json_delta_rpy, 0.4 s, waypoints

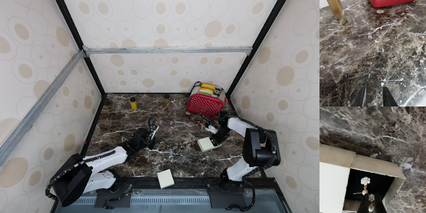R 254 -327 37, -2 -2 -100, 55 -84 0, 10. L 257 85 110, 63 -52 -57, -63 -77 0, 25. Camera -136 54 870, 64 0 -76, 0 -100 0

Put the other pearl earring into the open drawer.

{"right": {"position": {"x": 7.2, "y": 0.5, "z": 0.8}, "rotation": {"roll": 1.0, "pitch": -1.3, "yaw": -0.2}, "grip": 0.06}, "left": {"position": {"x": 0.2, "y": -0.1, "z": 0.0}, "rotation": {"roll": 0.1, "pitch": 0.0, "yaw": 0.0}}}
